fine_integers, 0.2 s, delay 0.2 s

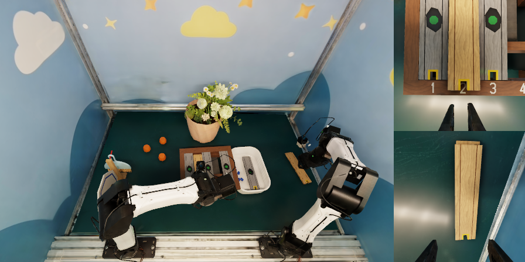R 332 -480 95, 17 -4 -99, 23 -97 8, 60. L 190 27 125, 46 5 -88, 9 -100 -1, 14. Camera -125 58 890, 64 -1 -77, 0 -100 2
33180,-48023,9541,30458,3664,2466,5974,18959,2705,12470,-30199,-1375,-7461,1436

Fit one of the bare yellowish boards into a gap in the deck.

32827,-48678,8461,30485,3608,2179,6060,18959,2705,12470,-30199,-1375,-7461,1352
